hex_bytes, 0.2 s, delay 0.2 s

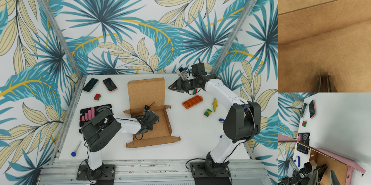R 188 647 549, -74 60 31, 67 70 25, 18. L 32 842 421, 10 79 60, 99 -1 -16, 10. Camera 859, -1 78 62, 100 2 0

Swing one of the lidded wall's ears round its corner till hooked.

81A83A80170174092CEDB800800800800800800E64
